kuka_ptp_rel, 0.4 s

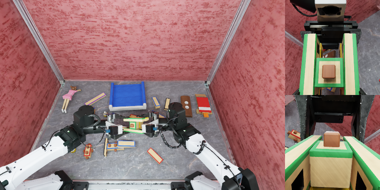R joints 24 65 42 1 -55 -60, 232 -49 251, 15 96 -22, 76 3 64, 63. L joints -37 64 45 2 40 50, 212 5 274, 20 -95 -23, -78 -1 -62, 62. Camera -126 -62 893, 64 0 -77, 0 -100 0

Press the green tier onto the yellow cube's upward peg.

R: PTP_REL {A1 0.13, A2 -0.11, A3 0.03, A4 0.06, A5 0.42, A6 0.20}
R: GRIP(22.4)
L: PTP_REL {A1 0.92, A2 0.84, A3 0.13, A4 0.00, A5 1.57, A6 2.71}
L: GRIP(21.9)
